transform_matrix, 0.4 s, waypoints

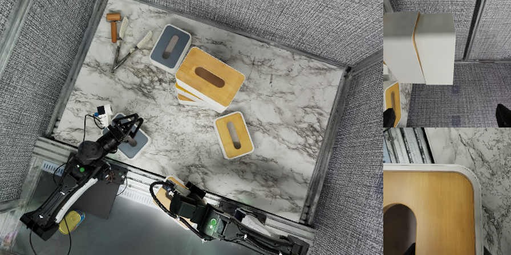R 40 -36 164, 15 45 -88, 95 -31 1, 50. L 230 184 258, 85 -53 -1, 1 0 100, 93. Camera 167 -29 1199, 10 3 -99, 31 -95 0
right matrix: 0.268 0.951 0.155 0.040 0.835 -0.309 0.455 -0.036 0.481 0.007 -0.877 0.164; gripper: 0.050
left matrix: 0.532 0.014 0.847 0.230 0.847 -0.004 -0.532 0.184 -0.004 1.000 -0.014 0.258; gripper: 0.093

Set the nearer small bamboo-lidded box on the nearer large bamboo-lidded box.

right matrix: 0.356 0.905 0.233 0.179 0.754 -0.425 0.500 -0.034 0.552 -0.003 -0.834 0.276; gripper: 0.032
left matrix: 0.771 0.004 0.637 0.180 0.637 0.002 -0.771 0.121 -0.005 1.000 -0.001 0.261; gripper: 0.094
